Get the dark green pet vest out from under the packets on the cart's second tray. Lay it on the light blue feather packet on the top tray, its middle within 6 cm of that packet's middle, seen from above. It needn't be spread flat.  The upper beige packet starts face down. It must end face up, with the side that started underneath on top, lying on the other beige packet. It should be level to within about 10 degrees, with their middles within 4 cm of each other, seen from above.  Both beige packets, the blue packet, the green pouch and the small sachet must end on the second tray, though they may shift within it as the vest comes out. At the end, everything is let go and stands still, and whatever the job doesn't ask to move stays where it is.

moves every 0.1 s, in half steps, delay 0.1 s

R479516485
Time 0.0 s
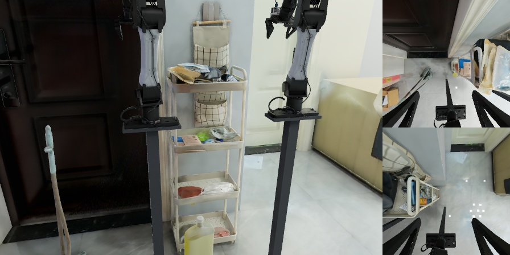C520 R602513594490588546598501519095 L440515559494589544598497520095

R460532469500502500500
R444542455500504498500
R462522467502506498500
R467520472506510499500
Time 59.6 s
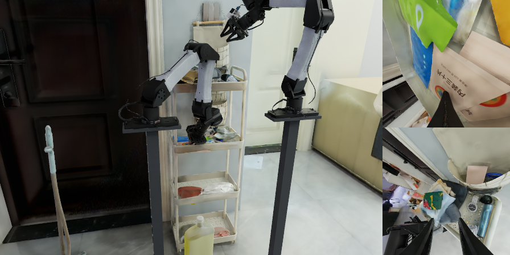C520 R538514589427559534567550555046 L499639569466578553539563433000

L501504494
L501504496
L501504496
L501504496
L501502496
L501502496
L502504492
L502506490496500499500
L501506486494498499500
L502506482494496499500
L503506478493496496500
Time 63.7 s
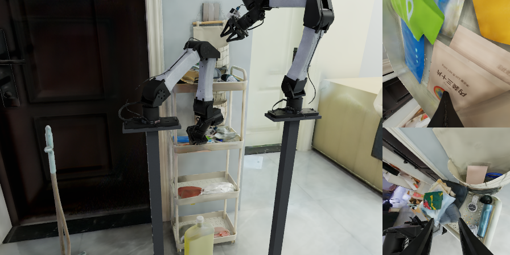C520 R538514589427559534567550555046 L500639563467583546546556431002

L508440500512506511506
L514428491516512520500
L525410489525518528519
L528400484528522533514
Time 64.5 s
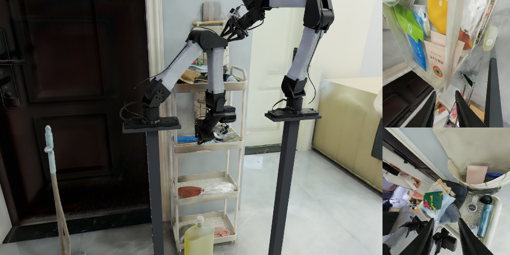C520 R538514589427559534567550555046 L508623546462578551517560422042

L522396519541514527507
L513418536537508516500
L502438546535504510500
L503446550534502505500
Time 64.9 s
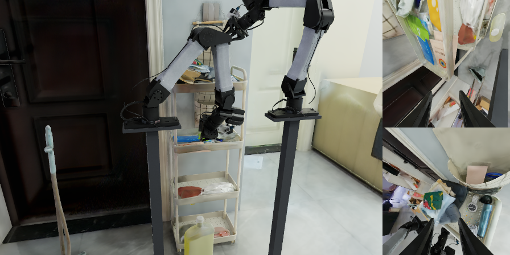C520 R538514589427559534567550555046 L510617542458572556506564423049

L512448550533504501500
L516452550533504499500
L516454547531504499500
L514462540527506500500
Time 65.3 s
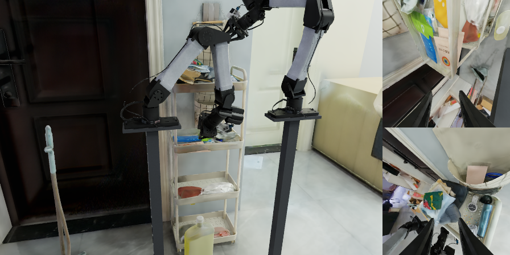C520 R538514589427559534567550555046 L510614544457569558506567426049

L510472531522506503500
L506480522518504504500
L504488517514504503500
L504492511508502502500
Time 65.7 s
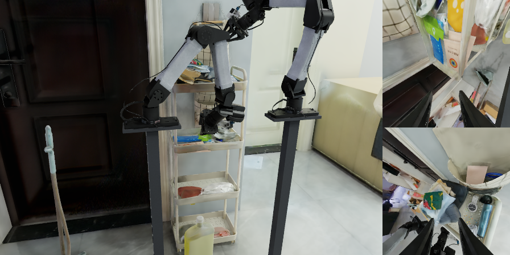C520 R538514589427559534567550555046 L511611547458564564505572431049

L499498504
hold
hold
L498504498
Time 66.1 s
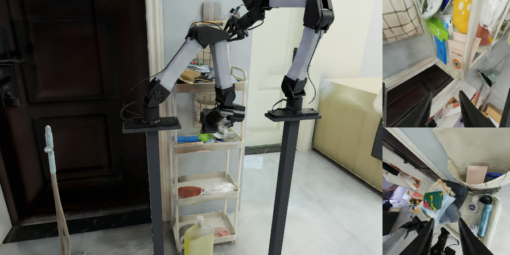C520 R538514589427559534567550555046 L512610548458562567504575434049

L498504498
L498504498
L498504498
L498504498
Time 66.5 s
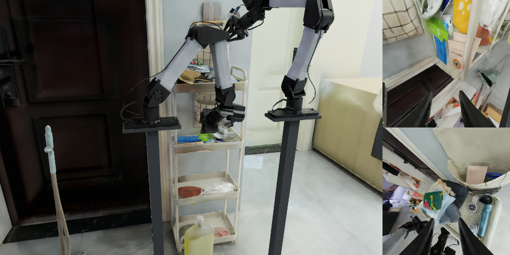C520 R538514589427559534567550555046 L512610548458562567504575434049

L498504498
hold
hold
hold
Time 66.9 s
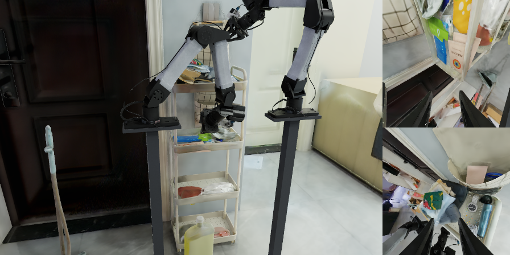C520 R538514589427559534567550555046 L512610548458562567504575434049

hold
hold
hold
hold
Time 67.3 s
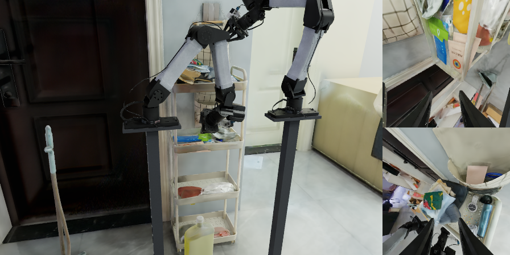C520 R538514589427559534567550555046 L512610548458562567504575434049

done
